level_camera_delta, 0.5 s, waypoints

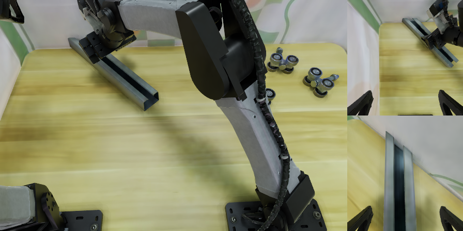R -187 481 539, -41 80 44, 73 -1 69, 93. L -298 251 352, -2 88 47, 100 1 4, 93. Camera 554, 1 84 55, 100 -2 0

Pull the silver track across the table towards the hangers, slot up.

R482508499499495501500
